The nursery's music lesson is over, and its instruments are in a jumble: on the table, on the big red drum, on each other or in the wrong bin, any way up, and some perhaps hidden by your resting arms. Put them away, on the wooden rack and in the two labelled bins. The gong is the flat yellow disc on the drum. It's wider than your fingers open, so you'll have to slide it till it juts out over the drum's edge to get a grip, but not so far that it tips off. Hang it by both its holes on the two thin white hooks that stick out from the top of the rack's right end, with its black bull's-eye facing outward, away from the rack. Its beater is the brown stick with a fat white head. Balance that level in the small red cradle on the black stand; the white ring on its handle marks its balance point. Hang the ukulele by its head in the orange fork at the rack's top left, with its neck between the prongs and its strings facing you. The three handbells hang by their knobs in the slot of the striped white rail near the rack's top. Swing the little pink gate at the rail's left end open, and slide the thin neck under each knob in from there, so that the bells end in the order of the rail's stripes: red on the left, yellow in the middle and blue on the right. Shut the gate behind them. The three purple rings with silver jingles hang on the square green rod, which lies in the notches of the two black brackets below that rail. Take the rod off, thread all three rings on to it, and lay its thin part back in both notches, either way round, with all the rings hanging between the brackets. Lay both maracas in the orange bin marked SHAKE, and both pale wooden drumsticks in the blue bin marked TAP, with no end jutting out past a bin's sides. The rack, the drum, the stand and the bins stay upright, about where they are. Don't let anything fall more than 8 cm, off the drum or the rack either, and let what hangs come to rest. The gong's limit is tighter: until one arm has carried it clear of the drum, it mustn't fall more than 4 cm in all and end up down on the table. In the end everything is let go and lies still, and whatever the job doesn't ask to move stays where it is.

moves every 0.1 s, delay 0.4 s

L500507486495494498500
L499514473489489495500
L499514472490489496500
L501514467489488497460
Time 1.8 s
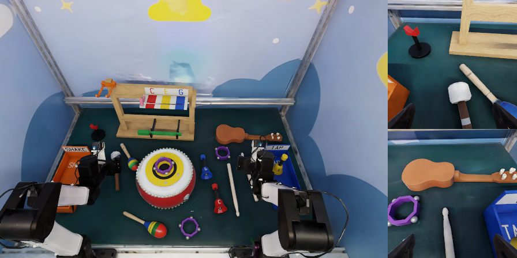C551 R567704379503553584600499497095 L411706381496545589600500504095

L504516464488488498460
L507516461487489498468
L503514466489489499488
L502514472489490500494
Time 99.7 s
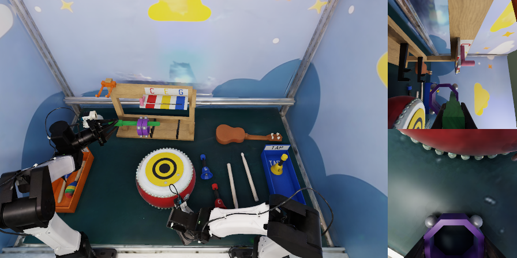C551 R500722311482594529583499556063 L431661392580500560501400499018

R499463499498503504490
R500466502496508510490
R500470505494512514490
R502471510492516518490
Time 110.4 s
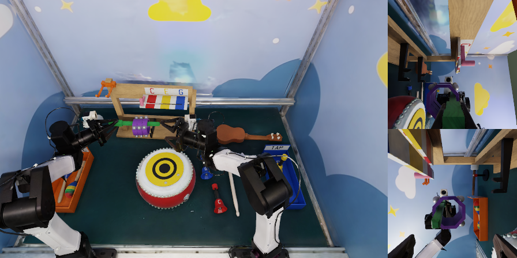C551 R475667385409509540509600498095 L431661392580500560501400499018

R543509484505504482500 L525505515505504500490
R544509484506504481500 L525506516505504500490
R541510483505504482500 L523506515504503500490
R542509483506504482500 L520510515504501500490
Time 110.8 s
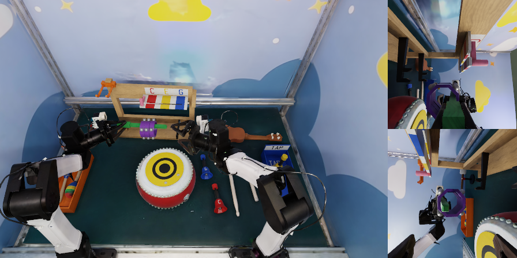C551 R488665381413520546524597502095 L438666394583500555500400500018

R543510482506504481500 L517514515505500499490
R540512483504503483500 L513514515505499499490
R541511482504504482500 L508519515504497500490
R542511481504504481500 L504519515504495500490
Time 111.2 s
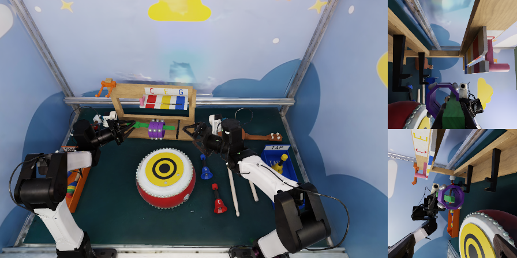C551 R499664379419528552537593507095 L445670397586499551499400500018

R538511481503503483500 L502515514505495500490
R540510481504504482500 L503515512504495500490
R541511480503504481500 L505514509503496501490
R536512481502504483500 L506509506503497501490
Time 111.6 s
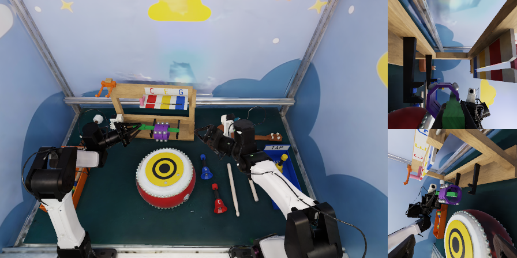C551 R511663376427536558551585512095 L449677401586499551499400500018

R538511480502504482500 L505504504503498501490
R540511479502504481500 L504501503504498501490
R535511481501504483500 L503500502504499501490
R537510480501504482500 L504500502503499501490
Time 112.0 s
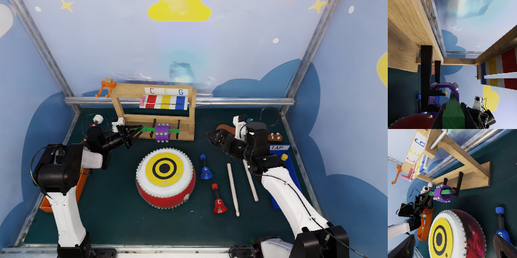C551 R525662372439544566567573514095 L449685404583500555499400501018

R538509479501504481500 L504501501
R533508481500504484500 L504501501
R535505481500505483500 L503501500
R536503480500505481500 L502501501
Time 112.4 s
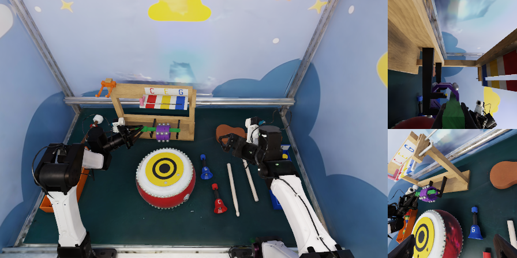C551 R536662369449549571578562513095 L449685404582500557499400501018

R531502482500504484500
R535498481501504483500
R536497480500504481500
R531497482500504484500
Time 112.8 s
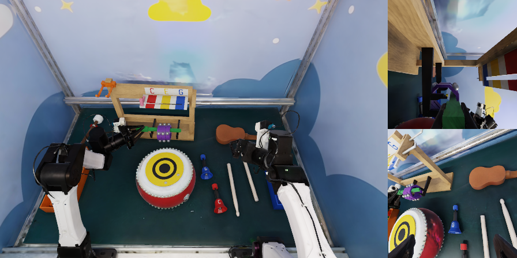C551 R548663364464556575588546509095 L450685405582499557500400499018

R531496481499504483500
R530497481498504484500
R530497482498505485500
R525497483498504486500
